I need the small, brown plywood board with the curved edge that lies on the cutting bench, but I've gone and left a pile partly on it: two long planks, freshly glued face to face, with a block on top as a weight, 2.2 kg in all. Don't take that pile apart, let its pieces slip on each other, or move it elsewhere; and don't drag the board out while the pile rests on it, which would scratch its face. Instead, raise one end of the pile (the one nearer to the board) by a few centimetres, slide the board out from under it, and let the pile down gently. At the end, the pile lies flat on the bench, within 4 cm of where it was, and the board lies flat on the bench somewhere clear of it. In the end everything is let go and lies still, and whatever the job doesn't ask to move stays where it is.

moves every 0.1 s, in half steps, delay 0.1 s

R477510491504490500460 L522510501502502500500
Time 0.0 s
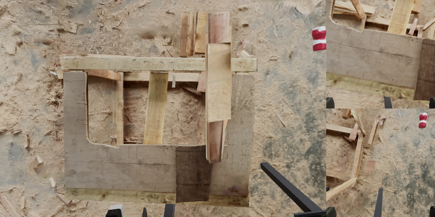C596 R636667197488590541598503521094 L465665165492589545598499519094

R455522481508478499460 L543522505502504500500
R436528471512468499460 L567532506504506502500
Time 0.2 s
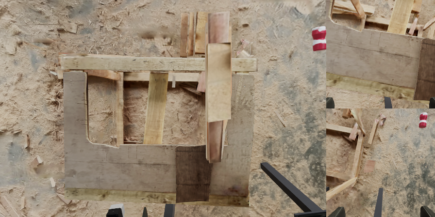C596 R634670196487591539597504524055 L468668165493590544599499517094

R428518468518464500460 L575526505510504503500
R437508477520468500460 L563516506514500502500
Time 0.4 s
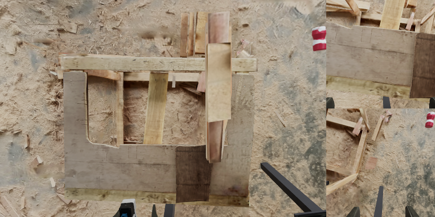C596 R628674193483591539594503533026 L475672165495590543599499512094

R437510481520468500474 L559514509516498502500
R436514484520468500491 L560518513514498502500
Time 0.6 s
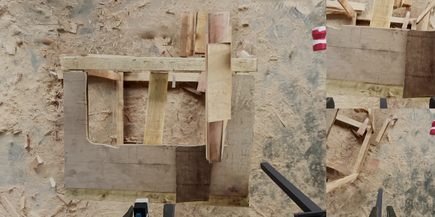C596 R623675191480589540591502541000 L480674165496589545599499510094

R440514483520468500500 L560520513512498501500
R439512481522468499500 L560520513514496500500
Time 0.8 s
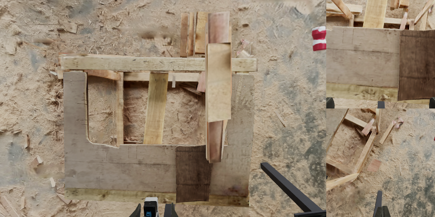C596 R618678188476589540587501550000 L487678166497589546600500507094

R438512483522468499500 L562522515516496500500
R440512483520470500500 L558518513516496500500
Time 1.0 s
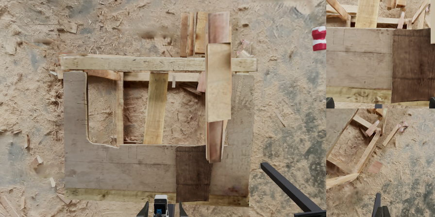C596 R613681186473587540582499557000 L493681166498588547600500505094

R438512485520470502500 L560518515516496500500
R438514483522470501500 L560518517516496498500
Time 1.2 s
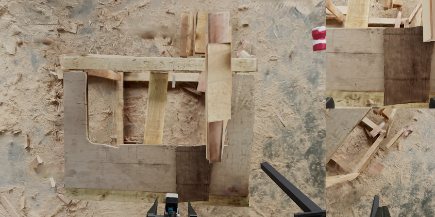C596 R608683184470587540577498564000 L498683167498588548600500503094

R440510485522470501500 L558518515516496498500
R438510483523470503500 L560520515516496498500
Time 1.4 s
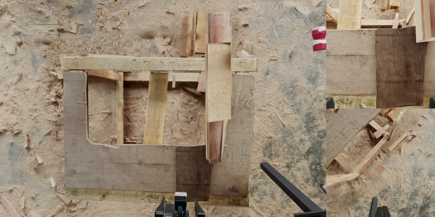C596 R603686181466586539571496571000 L504686167499587549600500500094

R436510486523470503500 L563524519516496498500
R438510485523470503500 L561524519514496498500
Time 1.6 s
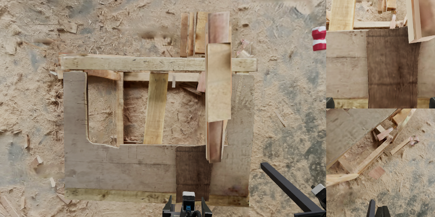C596 R598689180463585539565493576000 L510688167500586552600500499094

R436508486523470503500 L559532525512496499500
R434508486523468505500 L562538529510496499500
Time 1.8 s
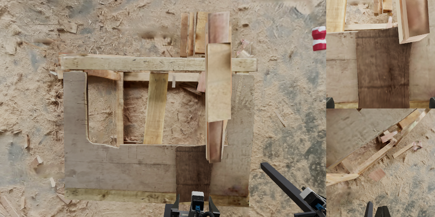C596 R593691177460584538558491581000 L515691168501585553600500497094

R436508486521470506500 L558538527510496499500
R438508487521472504500 L554540530510496499500
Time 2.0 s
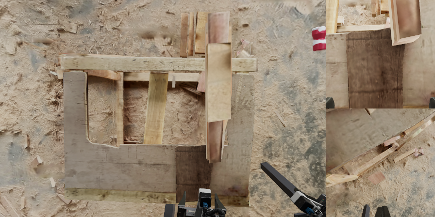C596 R588693175457582537550488586000 L521695169502585553600501496094

R440508489519474504500 L544536531510496499500
R444510491517476504500 L538534530510496499500
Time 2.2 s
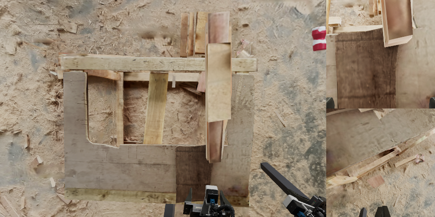C596 R584694173454581536544486589000 L524698171502584554600501495094

R453512494514480502500 L533528526510496499500
R466504498512486503500 L522518519508496499500
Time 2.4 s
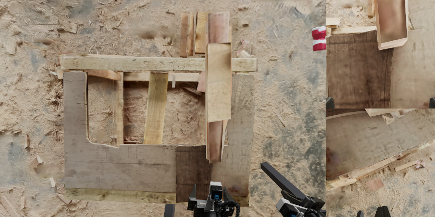C596 R581696172452580535539484591000 L527701172502584555600501495094

R468500500512486503500 L518514518508496499500
R472502499510488503500 L514512514506498499500
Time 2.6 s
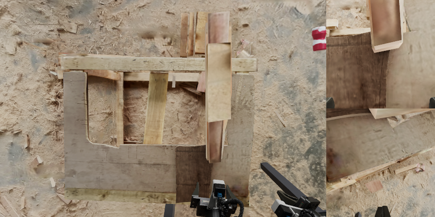C596 R579696172450579535537482591000 L529702174503583556600500495094

R471506497508488501500 L514516512
R475506497508488501500 L511516511
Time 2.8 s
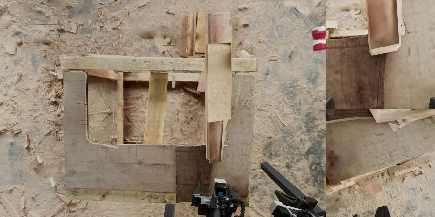C596 R577697171449579535534481592000 L530703174503582557600500495094

R475504497508490501500 L511516509
R475504495508490501500 L511516507
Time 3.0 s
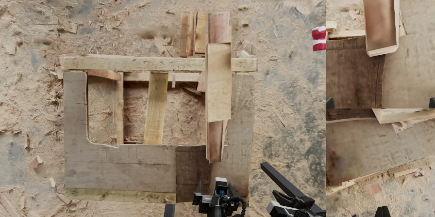C596 R576697171449579534532480593000 L531704175503582557600500495094

R475506495506490501500 L511518507
R482504498506492501500 L507514505
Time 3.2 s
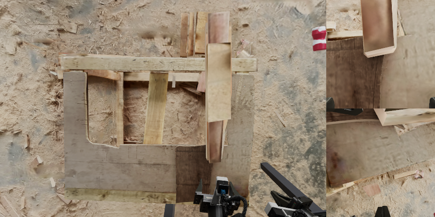C596 R574698170448578534530480593000 L532704175504582557600499495094

R488502499506494501500 L502510504
R490498499504496502500 L500506504
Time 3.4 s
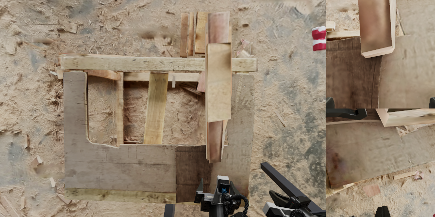C596 R574698171448578534529479593000 L532705176504582557600499495094

R490498499504496502500 L500506502
R492498499 L500506502
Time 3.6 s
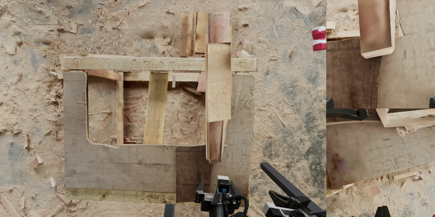C596 R574698171448578534529479593000 L532705176503582557600499495094

R492498499 L498506502
R494500501 L498504500
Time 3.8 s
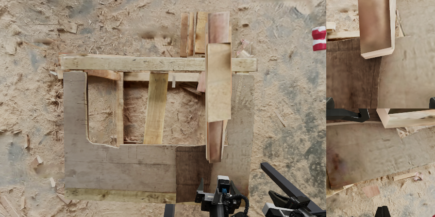C596 R573698170447578534528479594000 L532705176503582557600500495094

hold
hold
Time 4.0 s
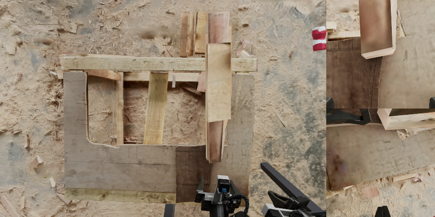C596 R573698170447577534528478594000 L532706176502582558600500496094

hold
hold
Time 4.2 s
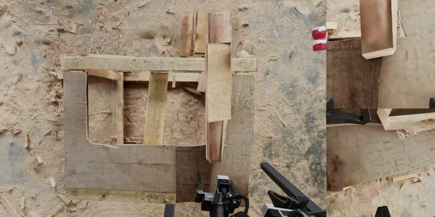C596 R573698171447577534528478593000 L532706176502582558600500496094

hold
R496504498502498500500 L500510516492500501500
R490506497504496498500 L500520530484500502500
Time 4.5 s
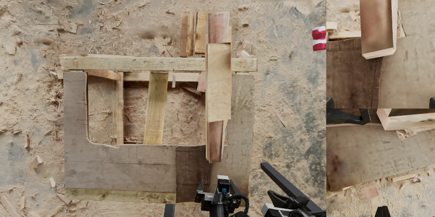C596 R573698171447577534527477593000 L532706176502582557600501496094

R480512498507494495500 L500528552472500501500
R472516501511492493500 L504522564465502496500
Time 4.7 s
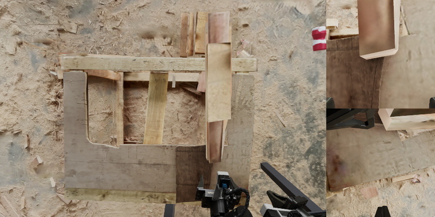C596 R571699170447578534525476594000 L532710180499585553600503498094

R462520503515488490500 L504526564459506495500
R456522503519486488500 L502536552455508497500
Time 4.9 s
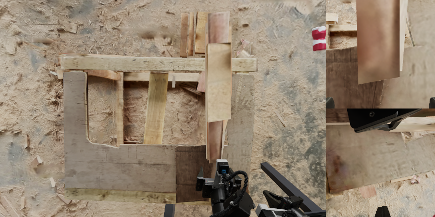C596 R569702169448578534521473594000 L532712188498588547600502501094

R446526504524484485500 L502552536457510497500
R436526506528480484500 L503562526461510497500
